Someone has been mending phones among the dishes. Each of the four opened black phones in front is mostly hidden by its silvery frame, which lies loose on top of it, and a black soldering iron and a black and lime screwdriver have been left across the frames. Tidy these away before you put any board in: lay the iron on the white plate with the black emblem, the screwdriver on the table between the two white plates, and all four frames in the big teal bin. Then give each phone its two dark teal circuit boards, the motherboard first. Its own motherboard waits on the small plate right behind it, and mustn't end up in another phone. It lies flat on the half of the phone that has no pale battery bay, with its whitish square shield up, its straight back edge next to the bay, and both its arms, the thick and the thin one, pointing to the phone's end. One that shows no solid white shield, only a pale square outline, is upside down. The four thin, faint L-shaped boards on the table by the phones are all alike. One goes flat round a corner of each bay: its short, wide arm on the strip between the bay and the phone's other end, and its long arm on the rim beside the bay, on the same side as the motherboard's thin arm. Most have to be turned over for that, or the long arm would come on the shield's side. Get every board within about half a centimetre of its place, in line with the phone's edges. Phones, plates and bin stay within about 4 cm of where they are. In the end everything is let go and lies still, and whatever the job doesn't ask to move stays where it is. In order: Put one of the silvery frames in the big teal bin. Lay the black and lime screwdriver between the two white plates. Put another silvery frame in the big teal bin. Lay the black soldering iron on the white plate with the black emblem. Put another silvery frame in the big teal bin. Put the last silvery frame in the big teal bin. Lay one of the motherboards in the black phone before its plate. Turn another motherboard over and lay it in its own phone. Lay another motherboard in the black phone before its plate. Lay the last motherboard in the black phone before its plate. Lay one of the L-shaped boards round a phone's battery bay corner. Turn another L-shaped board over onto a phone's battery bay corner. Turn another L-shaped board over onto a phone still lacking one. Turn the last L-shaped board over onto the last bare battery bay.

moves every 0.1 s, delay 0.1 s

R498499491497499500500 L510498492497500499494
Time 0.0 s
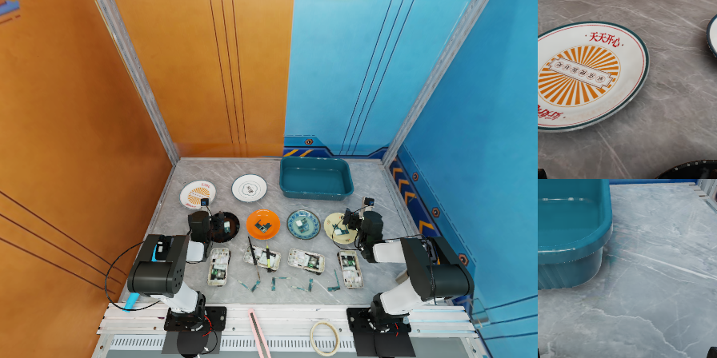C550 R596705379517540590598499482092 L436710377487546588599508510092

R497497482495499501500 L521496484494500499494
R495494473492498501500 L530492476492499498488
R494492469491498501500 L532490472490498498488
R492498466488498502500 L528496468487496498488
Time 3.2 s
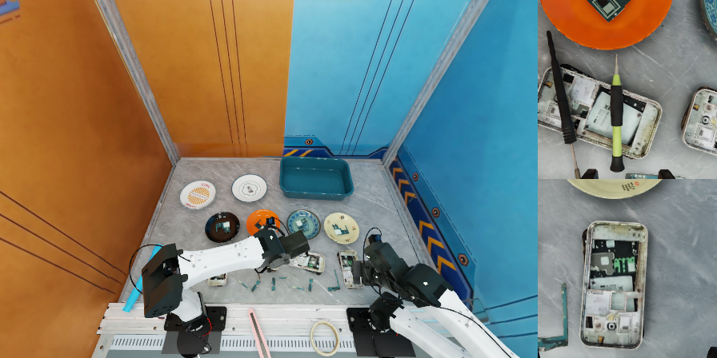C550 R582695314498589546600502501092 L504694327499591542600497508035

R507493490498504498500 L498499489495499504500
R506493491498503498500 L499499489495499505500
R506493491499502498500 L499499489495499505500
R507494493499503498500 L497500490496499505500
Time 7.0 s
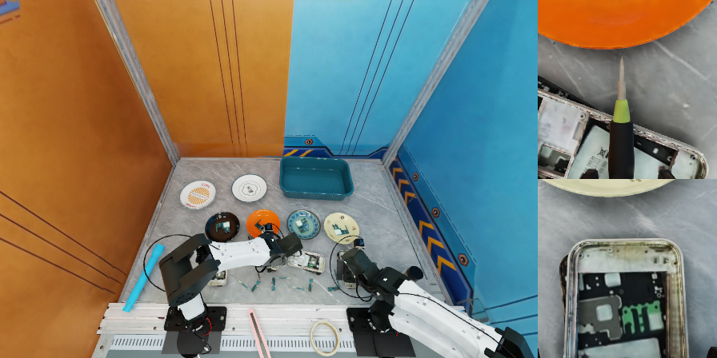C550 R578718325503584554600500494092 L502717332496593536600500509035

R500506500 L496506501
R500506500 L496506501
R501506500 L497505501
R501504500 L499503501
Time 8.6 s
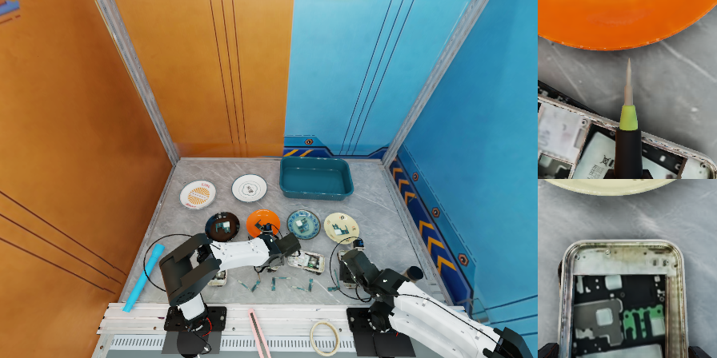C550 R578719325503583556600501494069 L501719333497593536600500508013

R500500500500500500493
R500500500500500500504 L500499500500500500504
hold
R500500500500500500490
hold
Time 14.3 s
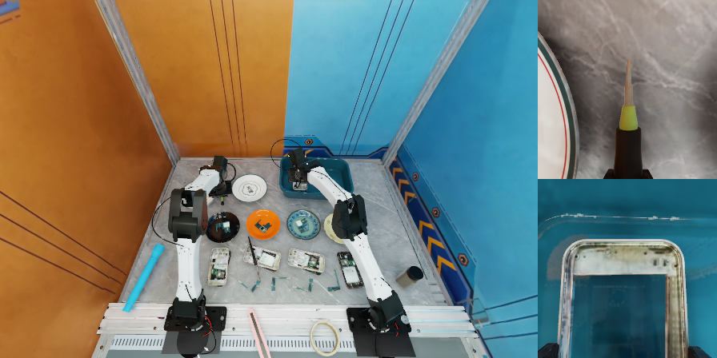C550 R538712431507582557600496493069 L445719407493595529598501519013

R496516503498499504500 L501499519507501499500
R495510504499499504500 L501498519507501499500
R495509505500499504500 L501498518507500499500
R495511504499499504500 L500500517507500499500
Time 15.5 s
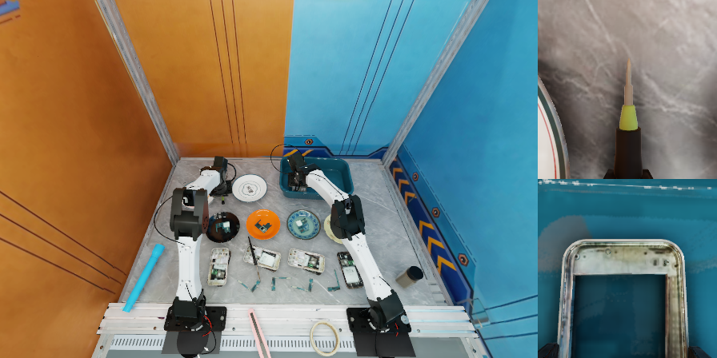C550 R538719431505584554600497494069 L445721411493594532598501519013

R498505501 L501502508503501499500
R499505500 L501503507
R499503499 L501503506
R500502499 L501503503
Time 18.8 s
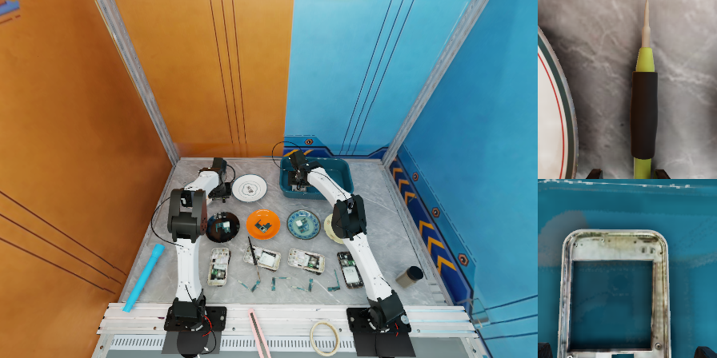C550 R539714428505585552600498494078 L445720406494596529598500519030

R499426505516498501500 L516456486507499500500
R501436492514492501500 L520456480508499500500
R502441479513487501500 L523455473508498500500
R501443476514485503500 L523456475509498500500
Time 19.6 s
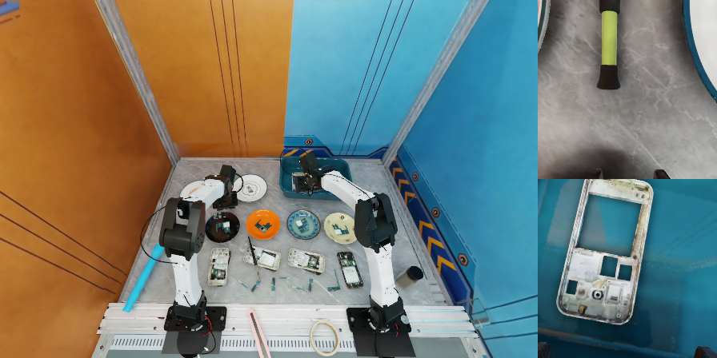C550 R543703409497585552599495514078 L454713386492596526598502520030

R494458476513479506514 L522462476510496499500
R496463473511479505509 L520464474509496499500
R497465472511478505500 L520465473508496499500
R497464473512478506500 L519466471507496498500
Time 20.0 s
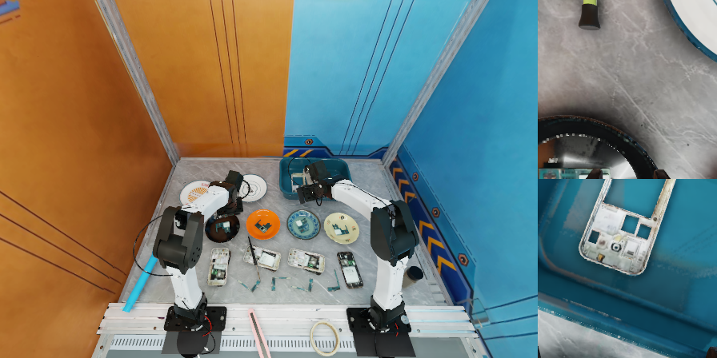C550 R544702397485586549595498532091 L461709377491595529598502521030

R498463475512480506500 L517468471507496499500
R497462475513480506500 L517469468506496499500
R496464474512479506500 L518470467506496499500
R497468473511479505500 L517471468506496499500
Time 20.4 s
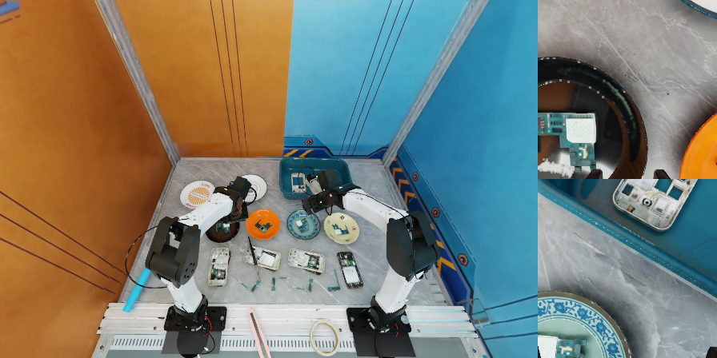C550 R546700384475586545587500549091 L466705367491595530597502522030

R499470471511479505500 L516472466505495499500
R500473467510478504500 L516473465505495499500
R500476467509479504500 L514474466505495499500
R499476466508479504500 L514474465505495499500
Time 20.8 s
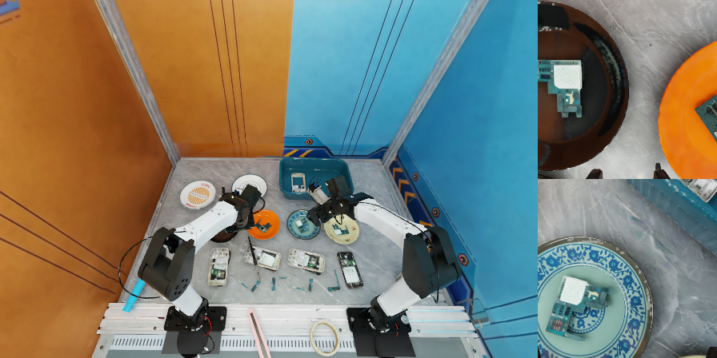C550 R548698371466585540577501564091 L473702357490595531597502523030

R500479463507478504500 L513474464505494499500
R501481462506479504500 L512475465505494499500
R501483460506478503500 L511476464504494499500
R501484459506478503500 L511477463504494499500
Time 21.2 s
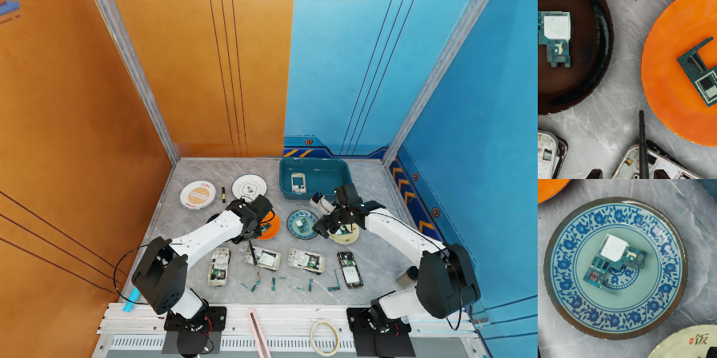C550 R550697359459585532564502577091 L479699346490594531597502525030

R501485460505479503500 L509478464504494499500
R502486459505479503500 L510477463504494498500
R502488459504479503500 L509476464504493498500
R502489459504479503500 L508476467504494498500
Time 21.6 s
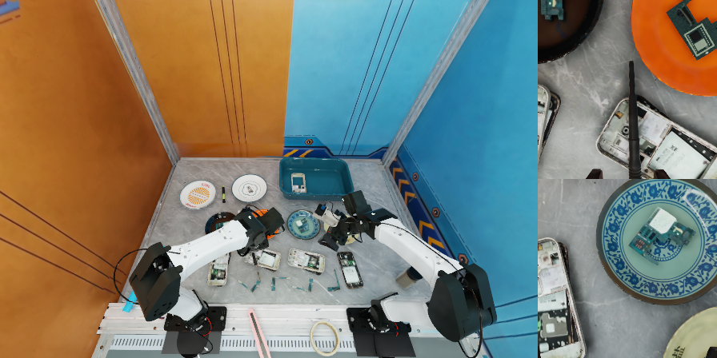C550 R552696346453585524549502587091 L485697335488594531597503526030

R500490470504484504500 L504477477504494498500
R499490475504486504500 L503476483505494497500
R499491478504487504500 L503475485505495497500
R499491479504488504500 L505476485505496497500
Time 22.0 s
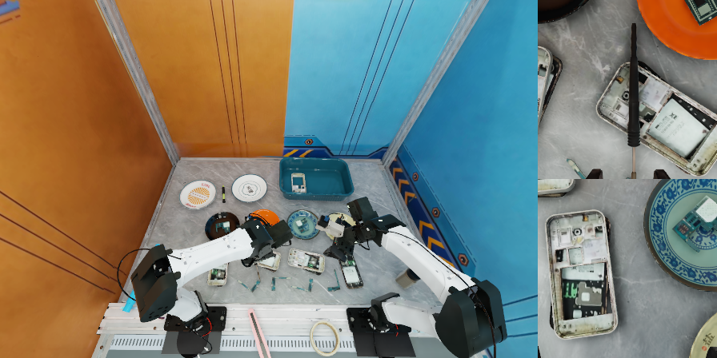C550 R553696336451585516536503593091 L488696327486594530596505529030

R499491481504490504500 L504476486505497497500
R499491484504491504500 L502478489505497497500
R498492487504492504500 L501480491504497498500
R498492488504493504500 L500480492504498498500
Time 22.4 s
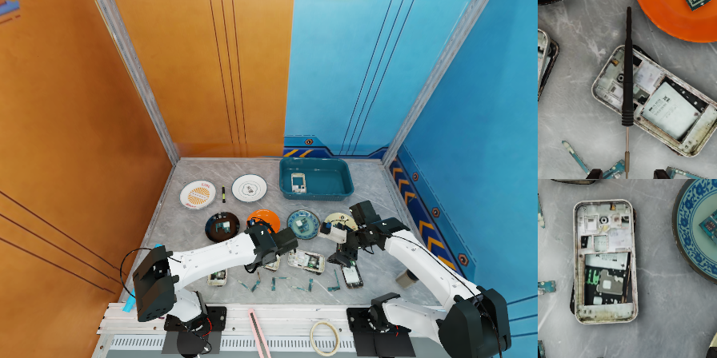C550 R554695331449585511528504596091 L490694323487594532595503531030

R498492489504494504500 L501480493504498497500
R498492489504494504500 L501481492504499498500
R498492491504495504500 L501482493504499498500
R497492494504496504500 L500482495504499498500
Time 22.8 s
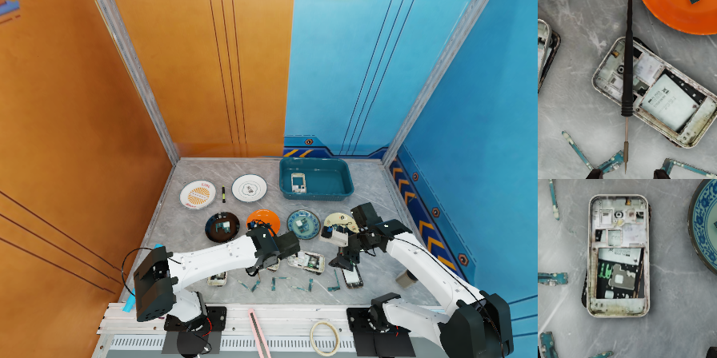C550 R555695328449586509524504597091 L491693321487594532595503532030

R497492496504497504500 L498483498503499498500
R496492498504497504500 L498484499503499498500
R496492498504498504500 L498484499503499498500
R496491499504498504500 L498484500503499498500
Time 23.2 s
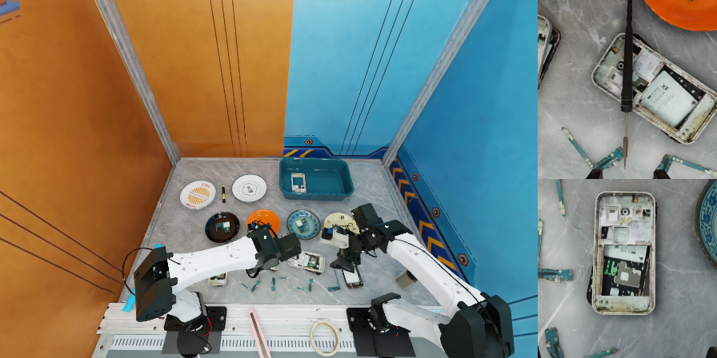C550 R555696327449586508522504597091 L492693320486594532595503532030

R496491499504498505500 L498486499503500498500
R496493500504498504500 L498489499
R497496500503499503500 L498493499
R498499501 L499496500
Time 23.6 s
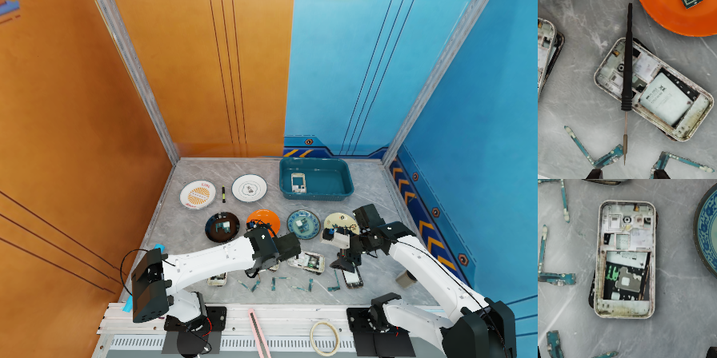C550 R554694326447584509521503598091 L491689320488593534595501533030

R499499502
R499499503
R499499503
R500499502
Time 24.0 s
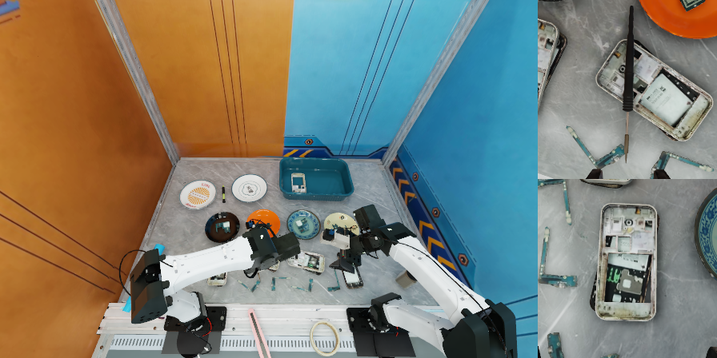C550 R554694326446583510520502598091 L491689320488593535594500533030

hold
hold
hold
R495506502 L500507505
R489511503 L498513509
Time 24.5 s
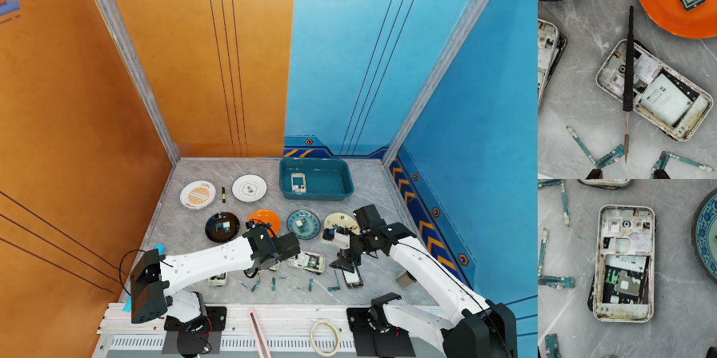C550 R554693327445583510520501598091 L491689320488593535594500533030

R479520505 L495525516500501500500
R471527508 L491536522
R473526511499504498500 L493535522500503501500
R474527516501506498500 L497535523500504499500
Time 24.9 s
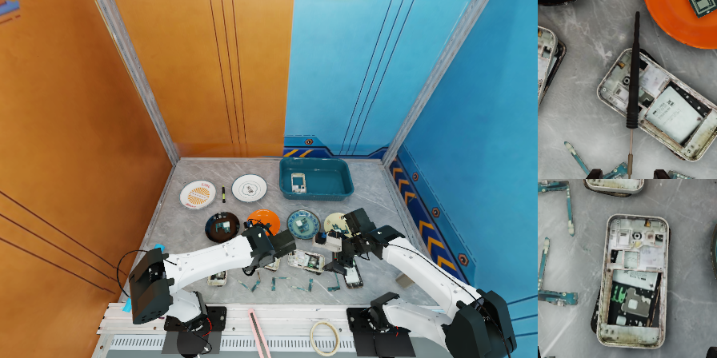C550 R547700326444583507517503599091 L488695324486593534594502534030

R473525519503507499500 L500536523500505499500
R473526518503506499500 L498539523500504500500
R480519516503506499500 L500532517499504500500
R487517515504506499500 L503529512499504499500
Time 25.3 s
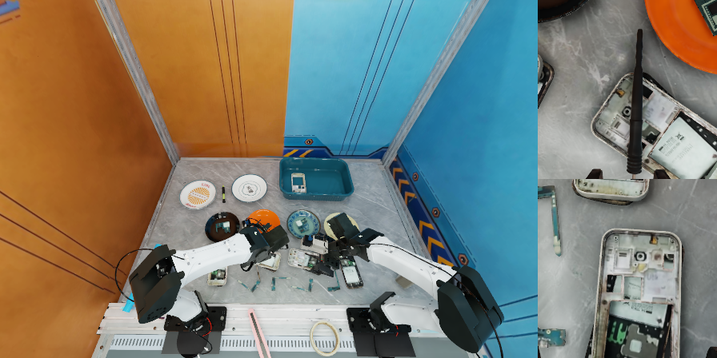C550 R539708327446584506518505598091 L486704330487593535594501533030

R491516513504505500500 L504527508499504499500
R494519510502504499500 L502528505498503500500
R494518509502504499500 L500527504
R495514508502503499500 L500523503
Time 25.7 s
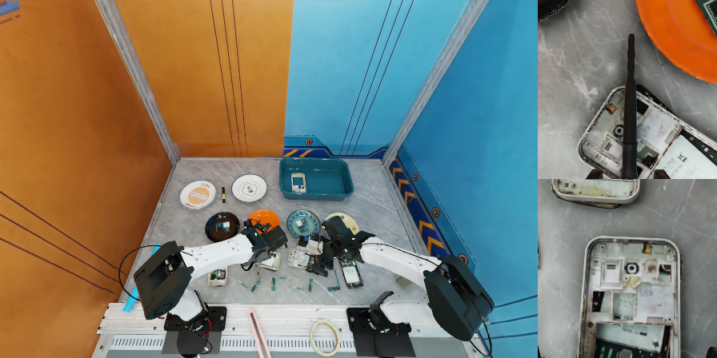C550 R537713329445583508520504598091 L486710333488592536595501531030

R495512507503503499500 L500521503
R496511507502503498500 L499521501
R496512506502502498500 L499521501
R497512506502502498500 L498521500
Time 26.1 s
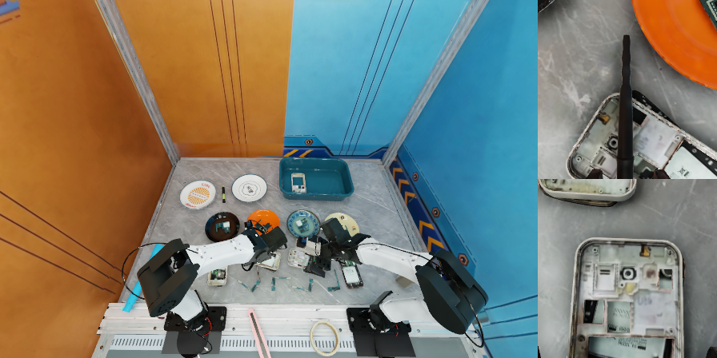C550 R536716330445583509521503598091 L487713334488592537595500530030

R498511505502502498500 L498519500
R499508505501503498500 L498516499
R499505505501503498500 L498513499
R499504504501502498500 L498512498
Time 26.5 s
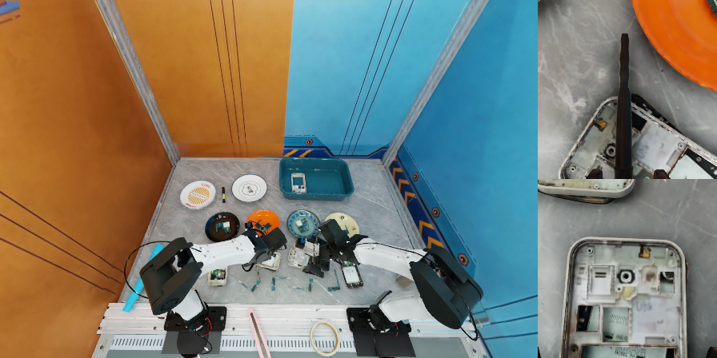C550 R535719330445583510521503598091 L487715334489592537595500530030

R500504503501502498500 L497512498497501500500
R500504503501502498500 L496512498497501501500
R500503503 L497510497
R501503502 L500506498
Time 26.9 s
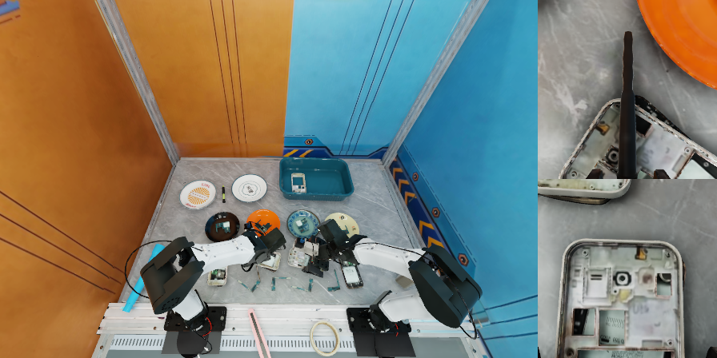C550 R535719331446583511522502598091 L486717334488593536595501530030

L501503499
hold
hold
hold
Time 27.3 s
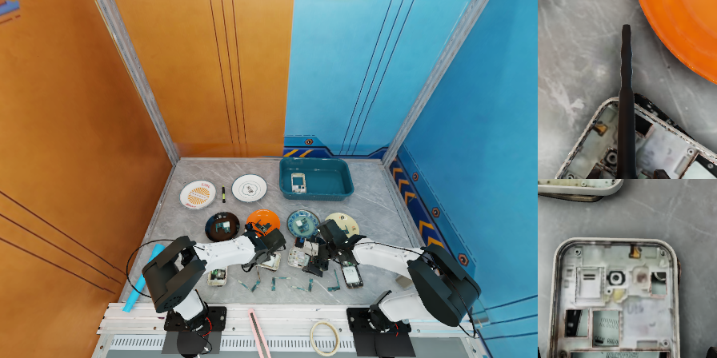C550 R535719332447584512523501597091 L486718334489593535596501529030

hold
R500500499500500500470 L499500500500500500478
R500500499500500500470 L499500500500500500478
R499500499500500500484 L499500500500500500489
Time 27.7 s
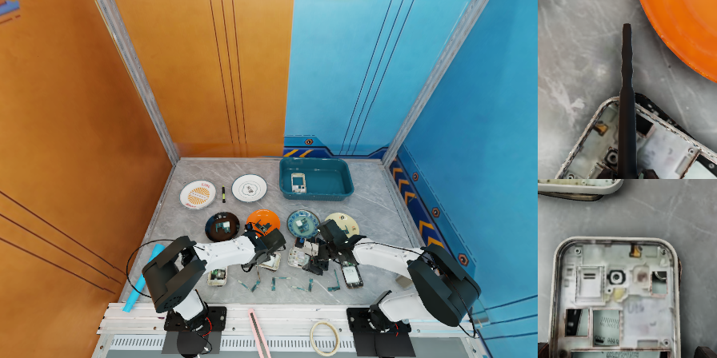C550 R535720331447584512523501597073 L486719334489593535596501529015

R500499500500500500494
R500499500500500500494
R500499500500500500494
R500499500500500500504 L500500500500499500504
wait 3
R500491500 L500495500
R500483500 L500491500
R500466510500504500500 L500480500
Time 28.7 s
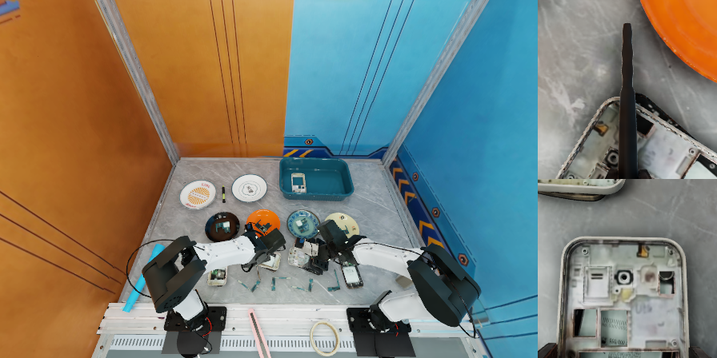C550 R535720331447584511523502597069 L486719334489593535596501529012

R499451521502507501500 L500470501
R499455535503513502500 L501464511
R503470540502517502500 L500463519
R507487537500517500500 L498470520
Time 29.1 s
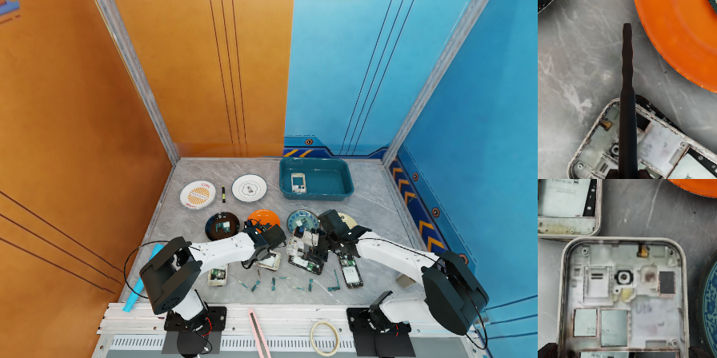C550 R533707338446582517529499596069 L486713336488593534595501531012

R506493540500518500500 L497479524
R504491545501519501500 L498487528500504500500
R502487545503518502500 L499491529500504500500
R501484550505519503500 L500494531500504500500
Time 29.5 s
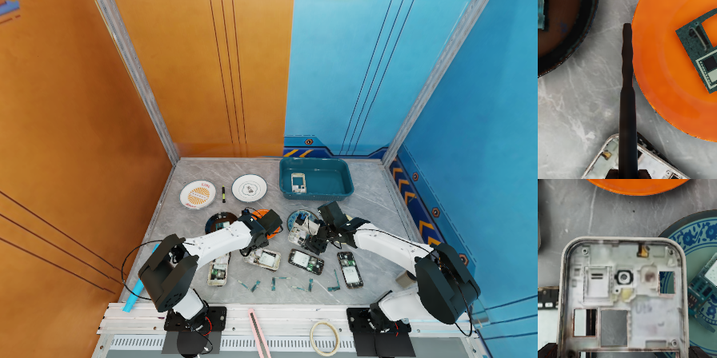C550 R535707348451583525545500589069 L483708344487593534594501533012

R500483553506520504500 L504493535501505499500
R500484551506519504500 L506492535502504498500
R501483553506520504500 L506492538502504498500
R501481555507521504500 L506492539502504498500
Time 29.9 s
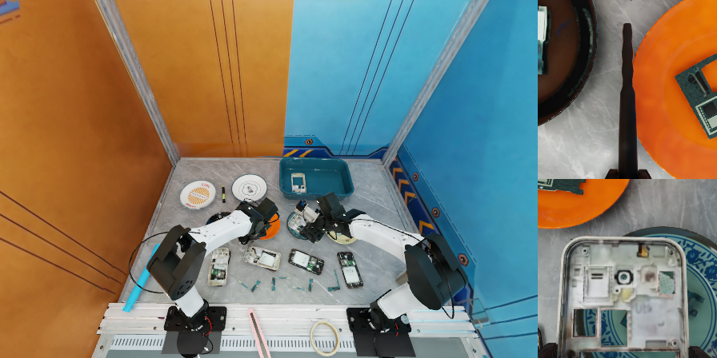C550 R536705360455583534560499580069 L481708353486594532595503532012

R501481553507519503500 L506492537503504498500
R502481554507520503500 L505492538503504498500
R503482555507521503500 L505491538503504498500
R504483552507520504500 L505491538503504498500
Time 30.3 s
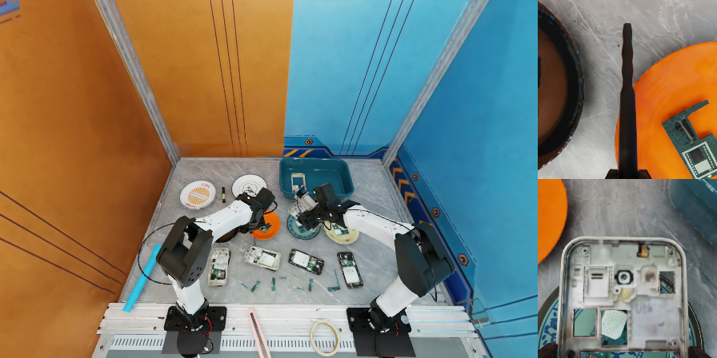C550 R536702373462581544573498568069 L481708363487594531595503531012

R504482553507521504500 L504491538503504498500
R505481554507521504500 L503492539503504498500
R504481552507520503500 L504492536503503498500
R506482552507520503500 L503492537502503499500
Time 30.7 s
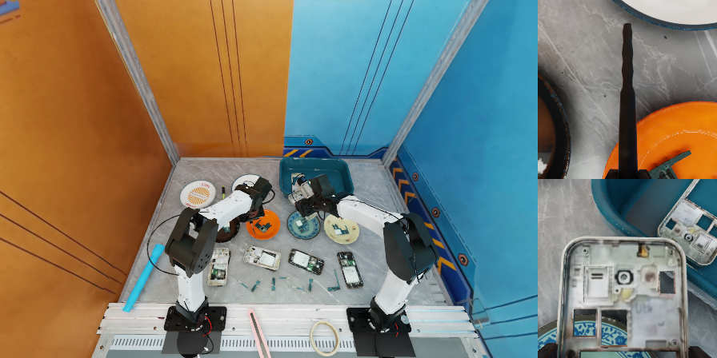C550 R536700386469579553584498554069 L480708374488594532595502531012

R508484552506522502500 L503492538502503499500
R508485548505520502500 L503492535502503499500
R510486548504521502500 L501493534502503499500
R511486548504522502500 L500493534501503500500
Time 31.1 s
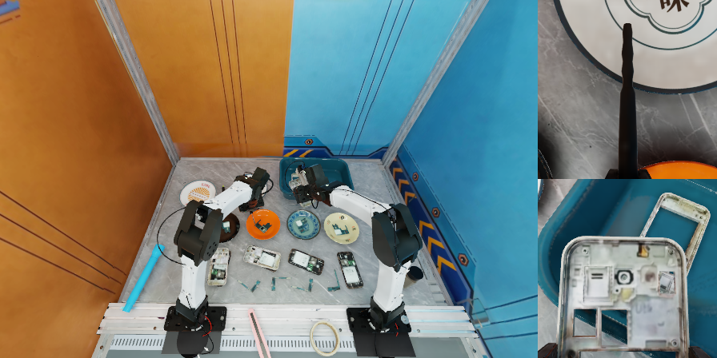C550 R535697400477576561592497538069 L479708385489594533595501530012

R511487545504521501500 L501493533501503500500
R512488546504521501500 L500493534
R513488546504522501500 L499494533
R513489543504521501500 L500494531
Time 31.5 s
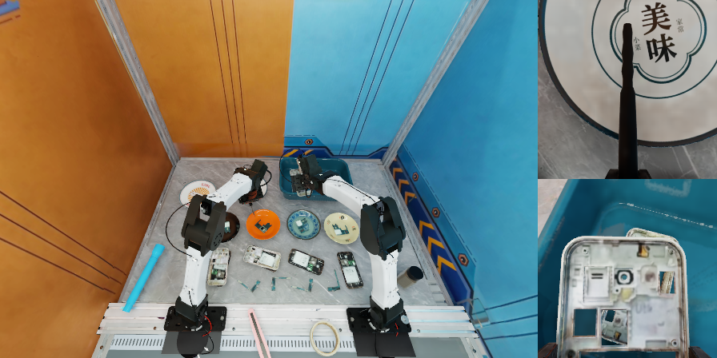C550 R535694414487574566598498521069 L478708396489594533595501530012

R515497542502522501500 L499494535
R516506541499522500500 L499495538
R515507532499518500500 L500494530
R516523517495513499500 L498501523
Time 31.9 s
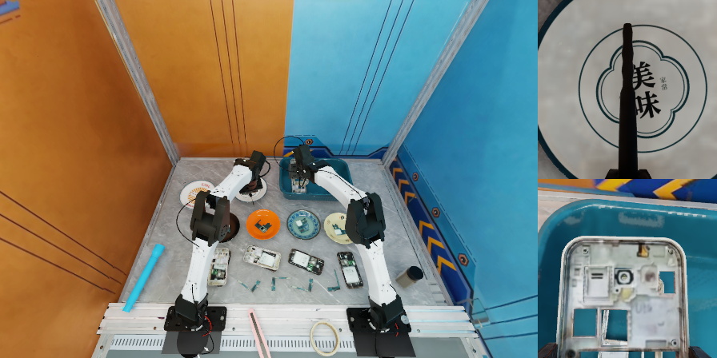C550 R535694428497572569600501504069 L478708408489593535595500530012

R516534504491509498500 L498506518498503500500
R513536505492507499500 L500507522
R510527506494505499500 L501506519
R510524505495504500500 L501507511
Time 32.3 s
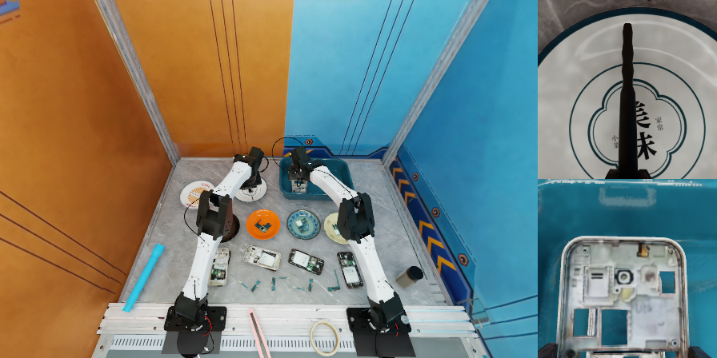C550 R537705429503578562600499496069 L476711415490594533596500529012

R508517506497503501500 L502506507
R506514507498502501500 L503505508
R505513507498502501500 L503505509503502499500
R504512506498501501500 L503505510503501499500
